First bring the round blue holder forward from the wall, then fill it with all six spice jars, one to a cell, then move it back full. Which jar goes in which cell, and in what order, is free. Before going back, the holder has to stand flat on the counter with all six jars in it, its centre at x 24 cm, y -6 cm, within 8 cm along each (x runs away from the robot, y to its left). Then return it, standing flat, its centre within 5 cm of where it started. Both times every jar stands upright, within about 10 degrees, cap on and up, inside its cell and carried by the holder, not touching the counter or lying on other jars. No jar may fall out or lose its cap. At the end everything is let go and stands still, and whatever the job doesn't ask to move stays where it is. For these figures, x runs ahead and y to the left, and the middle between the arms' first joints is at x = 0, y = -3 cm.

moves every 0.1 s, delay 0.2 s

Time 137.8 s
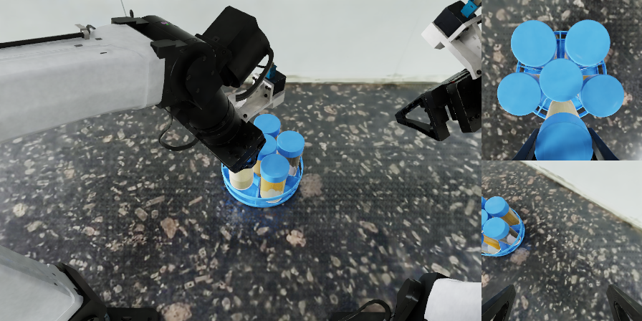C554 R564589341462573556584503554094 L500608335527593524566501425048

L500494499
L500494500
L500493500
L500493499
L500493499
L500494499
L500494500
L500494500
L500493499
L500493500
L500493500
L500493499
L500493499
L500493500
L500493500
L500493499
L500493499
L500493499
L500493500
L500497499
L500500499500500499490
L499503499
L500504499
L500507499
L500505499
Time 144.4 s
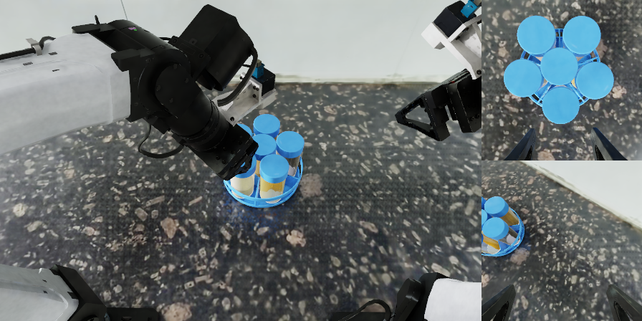C554 R564589341462573556584503554094 L496605330530591527567500426058

L493517489510492492512
L497514495511492492512
L501515501511492492520
L502518502511492492514
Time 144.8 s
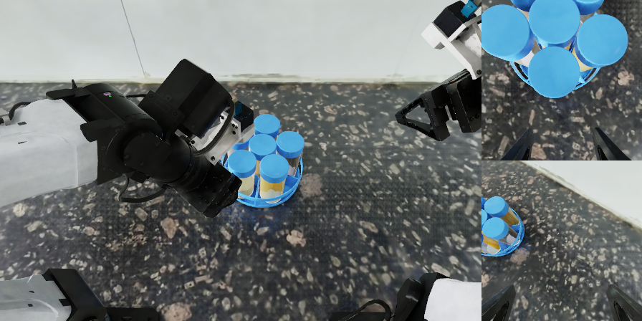C554 R564589341462573556584503554094 L491614322532590531570500429065

L503510505509493493507
L506507510508494494513
L509503515508495494513
L509508513507496495507
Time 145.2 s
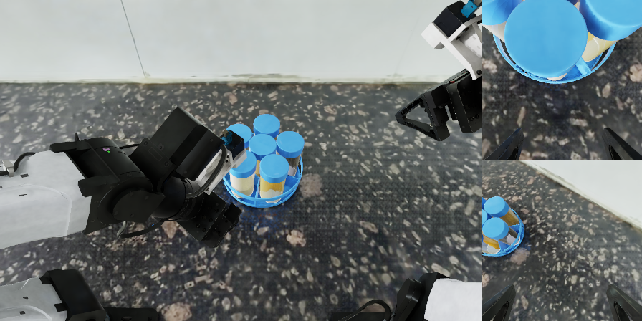C554 R564589341462573556584503554094 L490623319533587537574500432084

L506508510505497497500
L507505510505497497500
L507501511505498497500
L506502510504498498500
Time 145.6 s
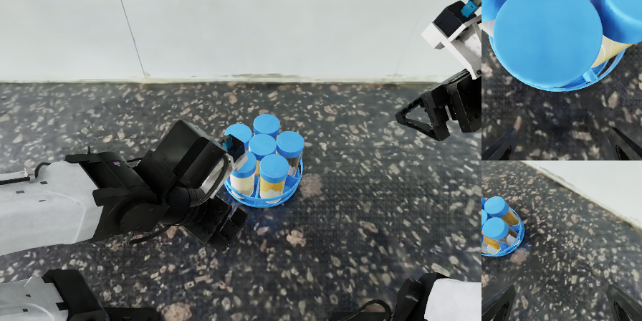C554 R564589341462573556584503554094 L491627321535585540575500434094

L505503509504498499500
L505503509503498499500
L504504508503498499500
L503501507503498499500
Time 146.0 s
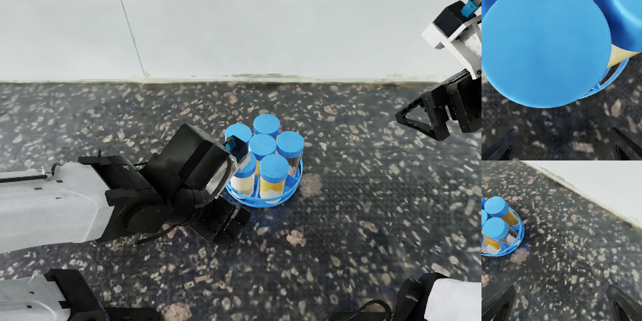C554 R564589341462573556584503554094 L492629323535584541575500434094

L502499506503498499500
L502497506503498499500
L501497505503498499500
L500497504502498499500
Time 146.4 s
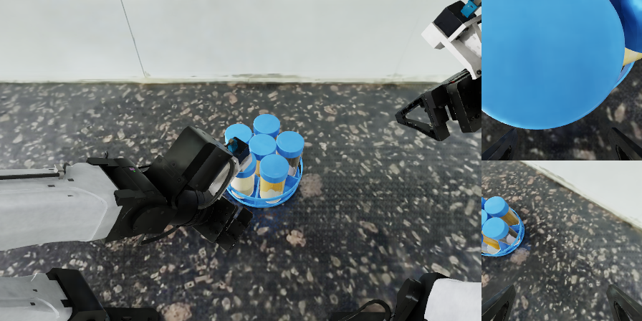C554 R564589341462573556584503554094 L493630324536584542575500434094

L500497504
L500497504
L500497504
L500497504
L500497504
L500497503
L500497503
L500498503
L500498503
L500498503
L499498503
L499498503
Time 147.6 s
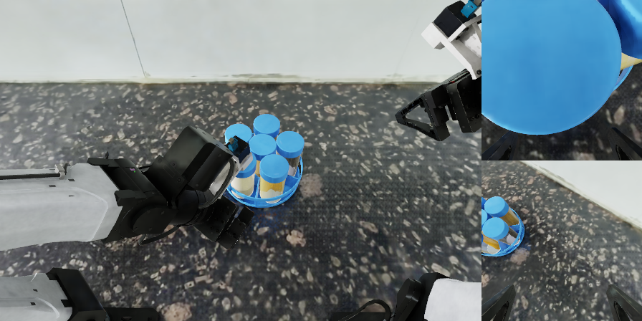C554 R564589341462573556584503554094 L494630324537583542575500434094

L499498503
L499498502
L499498503
L499498503
L499498502
L500498502
L499498502
L499498503
L499498503
L505498509
L510498516
L513497519
L517491523504499498500
L517486523505499497500
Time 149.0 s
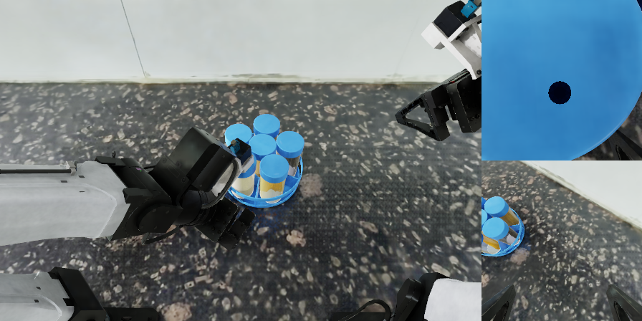C554 R564589341462573556584503554094 L494633325534585540576500435094

L515488522504499497500
L514489522504499498500
L515490522504500498500
L518490524504500498500
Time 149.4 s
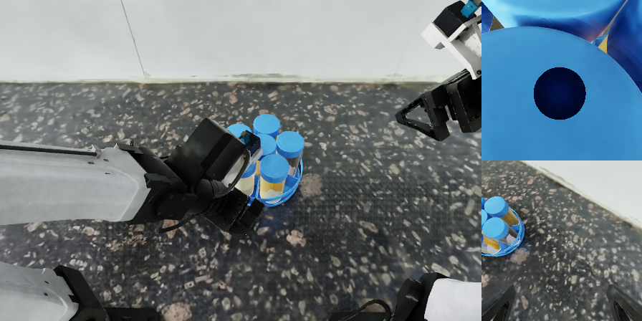C554 R564589341462573556584503554094 L498632328535584541576500435094

L521490527504500498500
L525490533503500498500
L529489537504501498500
L531488541504501497500
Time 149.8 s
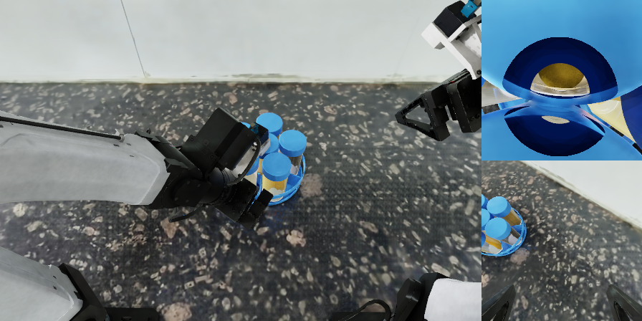C554 R564589341462573556584503554094 L502633334534585541577501436094

L532489541504501498500
L532489541504501498500
L532490540504501498500
L530491539503501498500
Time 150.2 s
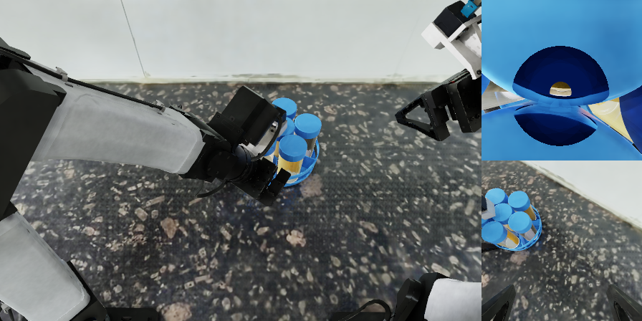C554 R564589341462573556584503554094 L511632345534584542577501436094

L529492539
L529493538
L528493537
L526495534
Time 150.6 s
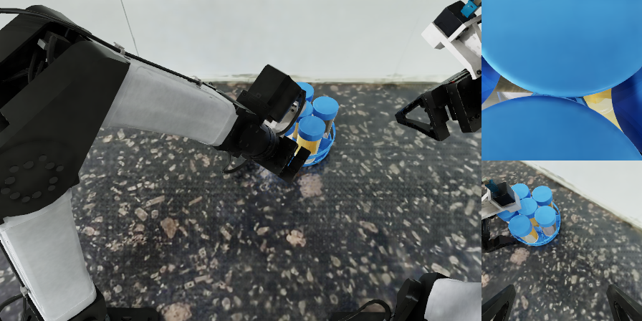C554 R564589341462573556584503554094 L521631357535583543577501436094

L523496532
L520496528
L517497524
L515497521
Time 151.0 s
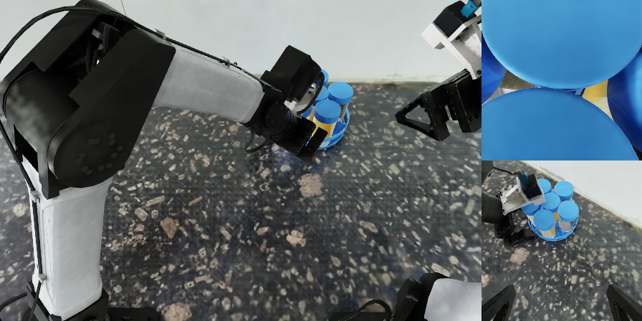C554 R564589341462573556584503554094 L528631365536582544577501436094

L514498520
L509498515
L504498510
L501498505
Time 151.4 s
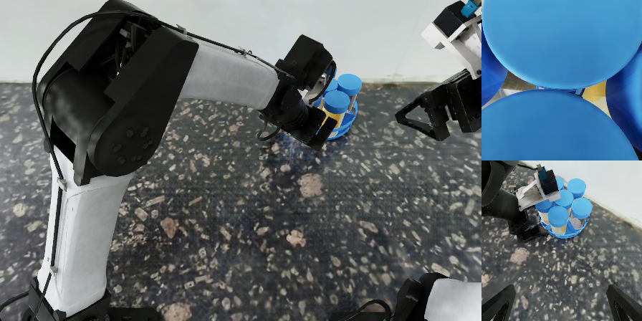C554 R564589341462573556584503554094 L534631371536582544577501436094

L501498505
L494494497
L488491489
L481482481
L479468478
